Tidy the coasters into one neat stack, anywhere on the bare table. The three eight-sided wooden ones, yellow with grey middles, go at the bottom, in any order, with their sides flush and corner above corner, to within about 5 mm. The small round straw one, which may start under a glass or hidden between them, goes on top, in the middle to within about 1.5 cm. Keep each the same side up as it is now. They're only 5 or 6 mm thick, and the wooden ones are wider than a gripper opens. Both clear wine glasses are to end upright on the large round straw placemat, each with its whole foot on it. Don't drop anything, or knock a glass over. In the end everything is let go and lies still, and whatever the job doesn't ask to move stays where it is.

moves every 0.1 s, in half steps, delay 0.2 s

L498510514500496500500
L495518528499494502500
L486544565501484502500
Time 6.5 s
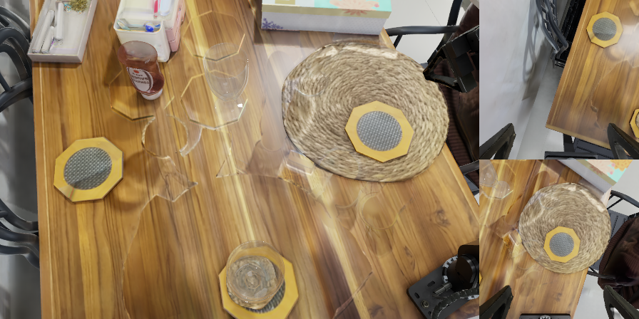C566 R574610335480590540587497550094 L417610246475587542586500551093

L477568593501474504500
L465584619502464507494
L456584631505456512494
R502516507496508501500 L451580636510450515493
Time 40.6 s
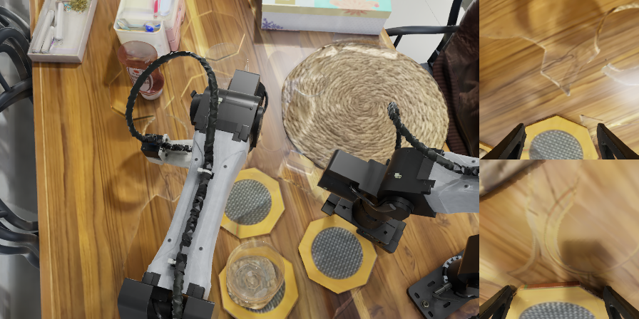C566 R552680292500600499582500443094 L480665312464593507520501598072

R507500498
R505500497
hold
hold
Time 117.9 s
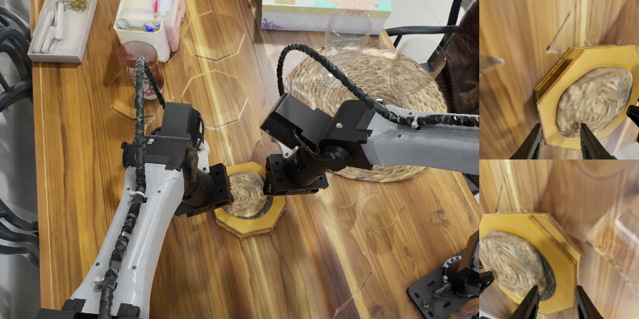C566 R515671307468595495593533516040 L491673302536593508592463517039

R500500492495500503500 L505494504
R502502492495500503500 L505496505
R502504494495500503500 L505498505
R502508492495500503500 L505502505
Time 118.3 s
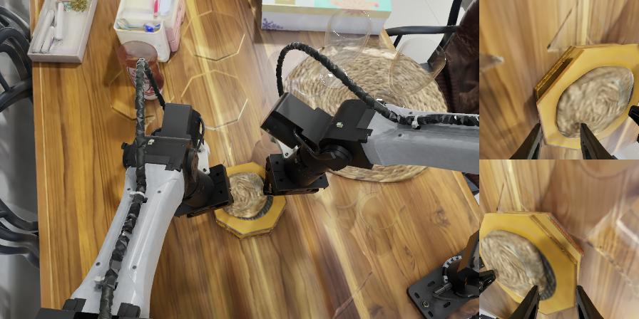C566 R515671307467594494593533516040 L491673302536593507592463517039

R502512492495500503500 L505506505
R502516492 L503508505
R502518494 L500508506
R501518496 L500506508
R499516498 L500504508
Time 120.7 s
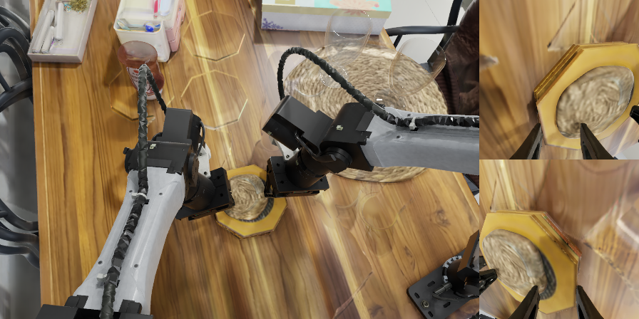C566 R516673307467594493593534516040 L491675301537593507591462517039

R499512496 L500500508
R499512496 L500498508
R499512496 L500498508
R499512496 L500498508
R499512496 L500498508
R499512496 L500498508
R499510496 L500498508
R499510496 L500498508
R499510496 L500498508
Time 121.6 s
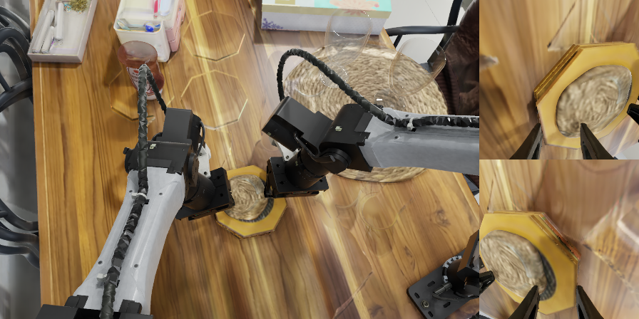C566 R516674307467594493593534516040 L491675301537593507591462517039

R499510496 L500498508
R499510496 L500498508
R499512496 L499500510
R499514496497502503500 L499500510504502501500
R499514496497504503500 L499500510
R500516494498506501500 L499500510504504501500
R499512496498506501500 L499498510
R499512496 L499496510
R499510496 L499494510
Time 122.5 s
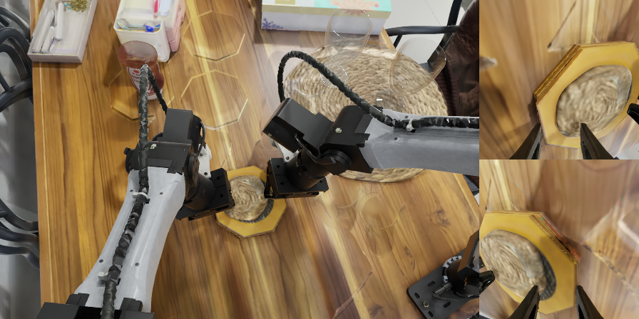C566 R516675307467594493593534516040 L491676302537593507591462516039

R499510496 L498494508
R499510496498502501511 L498494506
R499510496498502501511 L498494506
R501510496498502499506 L499494504
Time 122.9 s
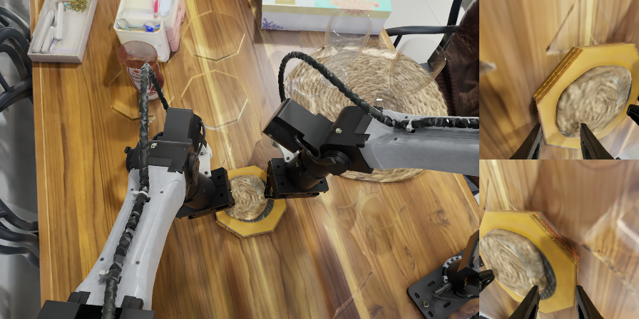C566 R516675307466594493593534515042 L491676302537593507591462514039

R505512495 L498496501
R505510495 L496498499
R505508495
R505508495499502498514 L496500499498498501525
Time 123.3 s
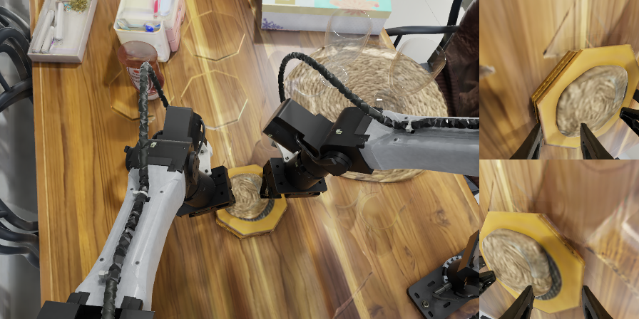C566 R515675307465593494592536515051 L492676303538592508591462514039

R505508495499500498514 L496500499498500501525
R514510495498502493507 L492502498499498504514
R523514498497502489500 L485510494496498505500
R523514498497502489500 L486510492496498505500
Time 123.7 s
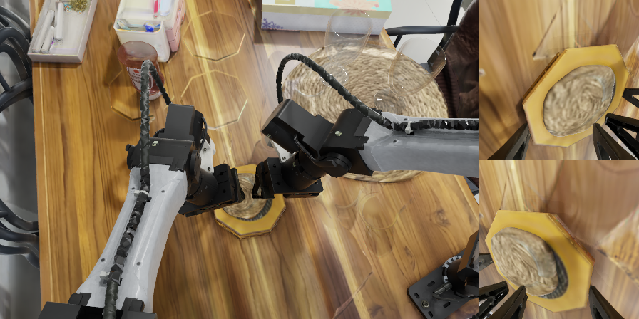C566 R513674307461592493591539515064 L493674304540591509590459513064

R523514498499502489500 L486510492496498505500
R521512498499502489500 L486510492496498505500
R521510498499502489500 L486510492496498505500
R519500499500502492500 L481504495496498507500
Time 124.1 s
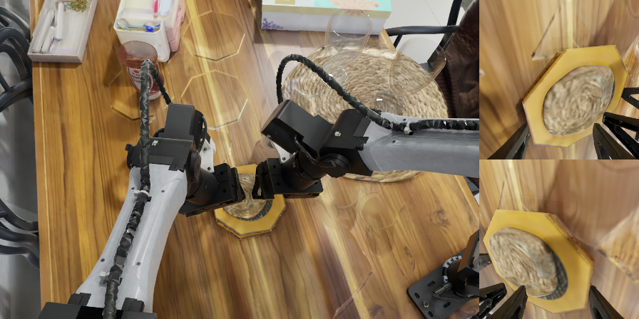C566 R513675306462592493591539515065 L494674304541591509590459512065

R519492499500502492500 L481498495498496508500
R518474501500502492500 L481478495498496508500
R516454502500502492500 L480460497498496508500
R509428505 L482436497498496508500
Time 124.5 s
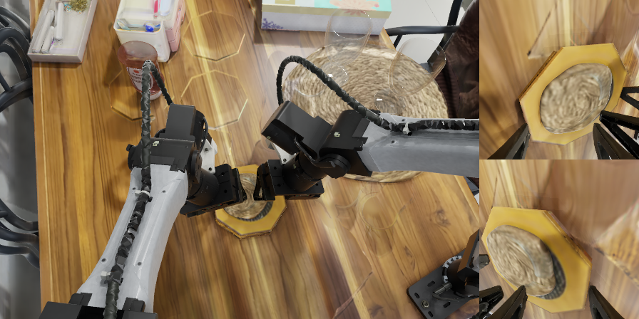C566 R514676306463593492591538514065 L494674303541591509590458512065

R506410508 L481416501500498508500
R511414505 L482420499500498508500
R516426502 L481430495500496508500
R519452499 L480456488498496508500
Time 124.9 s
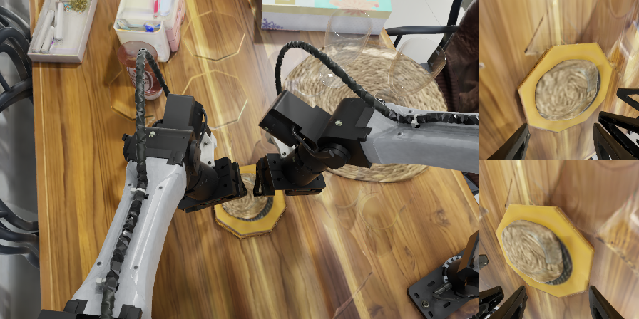C566 R513668306464593491592537514065 L494667304541591509590458512065

R519468499 L480470488498496508500
R516476500 L481474493500496508500
R514474504 L482474497502498507500
R509474506506502502500 L481474501504498507500
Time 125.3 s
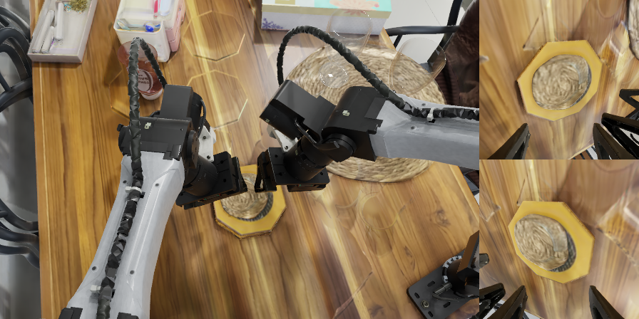C566 R514664305466593490592536514065 L494663303541591507590458513065

R509474506506502502500 L482474504504498507500
R504476507506502502500 L482476504504498507500
R502484507 L487482503505498505500
R503494505 L490488499
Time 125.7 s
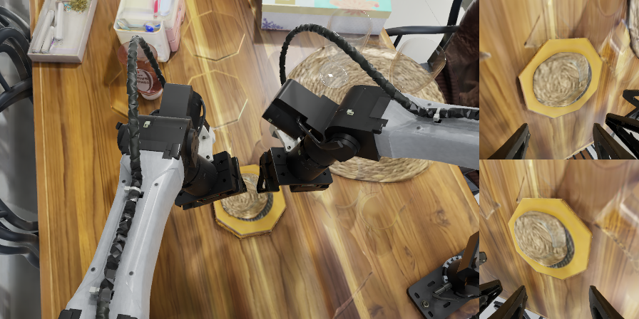C566 R515662305465593490592536514065 L494662303540591506590460513065

R505502504 L494492500
R504502501 L496498499
L496504499
L499506498
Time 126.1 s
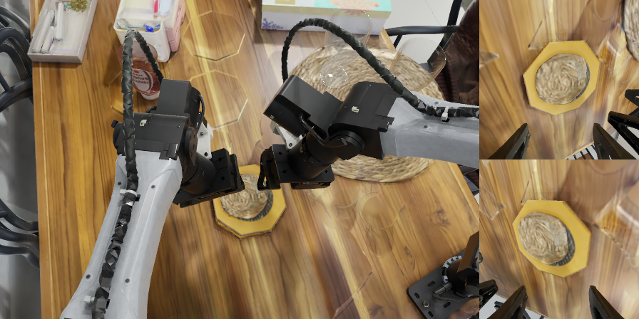C566 R515660306465593492592535514065 L493659304538592509591461513065

L499506498
L499506498
L498504499
hold
